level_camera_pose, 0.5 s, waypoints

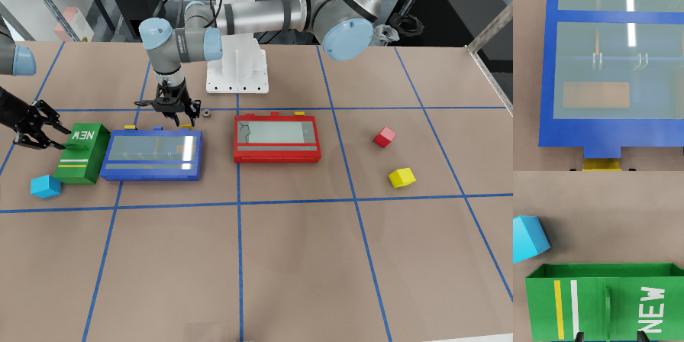R -558 579 360, 24 97 1, -3 0 100, 52. L -227 651 487, 0 99 -12, -100 0 -1, 52. Camera 704, 4 91 42, 100 -5 0
R361645340524597501497500600052 L443663372500599488400500499052

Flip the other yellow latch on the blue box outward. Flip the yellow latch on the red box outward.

L444658373500599488400500499052
